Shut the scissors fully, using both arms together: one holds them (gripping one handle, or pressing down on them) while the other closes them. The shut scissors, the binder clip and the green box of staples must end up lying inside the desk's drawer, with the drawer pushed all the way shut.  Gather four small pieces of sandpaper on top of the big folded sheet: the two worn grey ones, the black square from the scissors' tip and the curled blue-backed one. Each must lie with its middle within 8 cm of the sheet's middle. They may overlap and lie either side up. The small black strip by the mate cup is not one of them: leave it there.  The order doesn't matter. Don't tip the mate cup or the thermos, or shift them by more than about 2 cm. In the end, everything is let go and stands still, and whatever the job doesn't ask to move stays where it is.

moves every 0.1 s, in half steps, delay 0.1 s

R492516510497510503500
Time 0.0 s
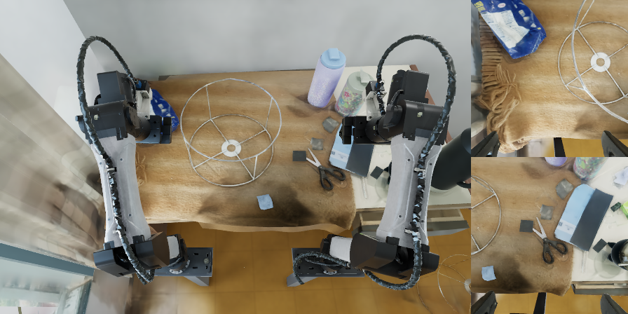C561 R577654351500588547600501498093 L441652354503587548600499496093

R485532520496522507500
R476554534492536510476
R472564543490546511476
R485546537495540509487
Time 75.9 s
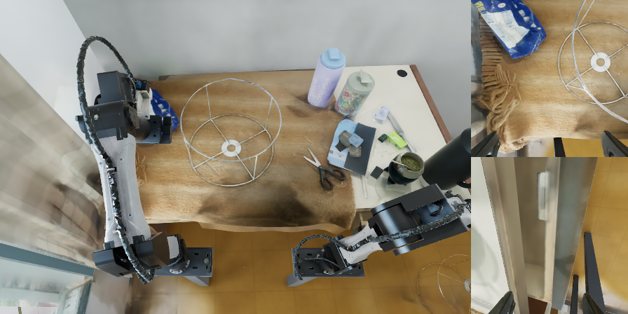C561 R628724311501597525504525403062 L441652354503587548600499496093

R480524504506498506500
R478524503506498508500
R478518503506498508500
R475512504506498508500
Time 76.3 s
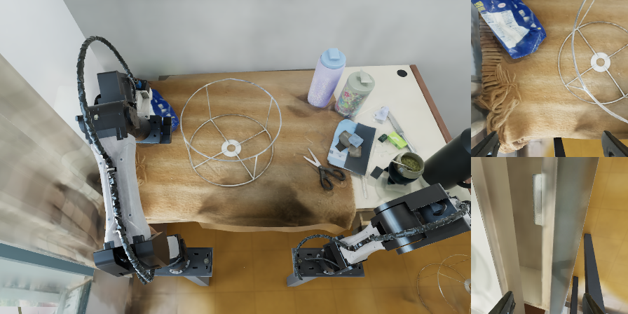C561 R629727311501597525505525403062 L441652354503587548600499496093

R475508504506498506500
R473508504506498508500
R473508504508498509500
R473506504508500509500
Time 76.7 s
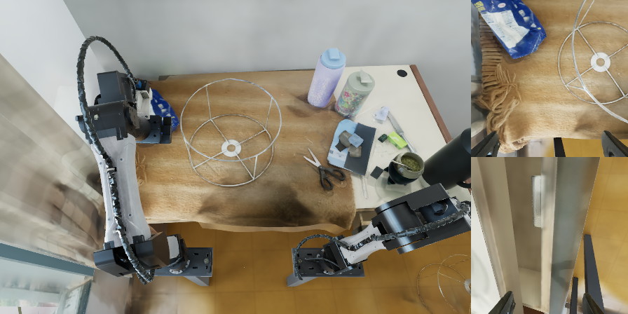C561 R629728311501597526505525403062 L441652354503587548600499496093

R475504504506500508500
R484500505504500506500
R492498504
R493496502
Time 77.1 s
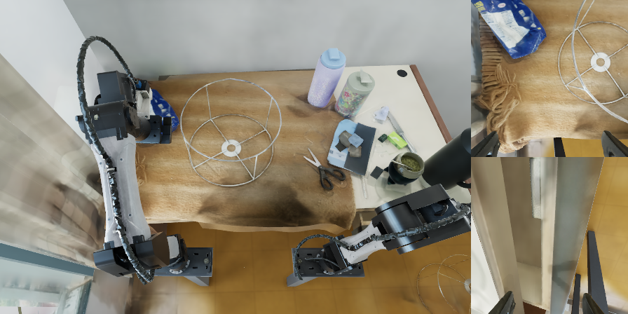C561 R626729312498596528504528404062 L441652354503587548600499496093

R494498500
R496498499
hold
hold
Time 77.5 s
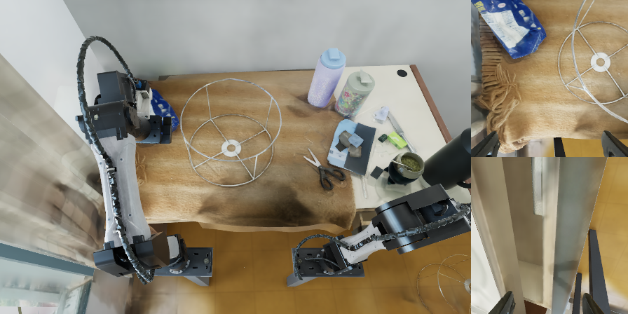C561 R625729312497596529504529404062 L441652354503587548600499496093

hold
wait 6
R503524497
R504548493499500497500
R503570497
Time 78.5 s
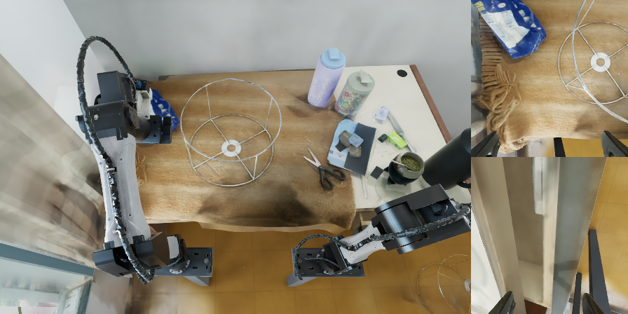C561 R625728312497596529504529404062 L441652354503587548600499496093

R504586501
R508578507
R515568512500500494500
R516548510500500494500
